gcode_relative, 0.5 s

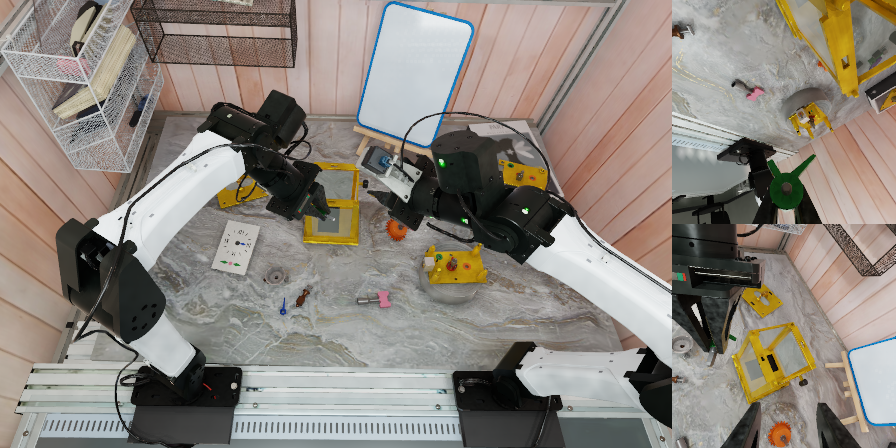R 266 -40 315, 61 61 -50, 79 -44 43, 34. L 259 56 235, -1 -57 -82, 82 -48 32, 11. Camera -151 41 839, 54 -2 -84, 1 -100 2

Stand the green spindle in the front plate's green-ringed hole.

T1 G91 G1 X0.7 Y-0.4 Z-0.1 A0.0 B0.0 C0.0 S33.3
T2 G91 G1 X47.4 Y-29.4 Z21.8 A-6.6 B-1.6 C0.2 S0.0
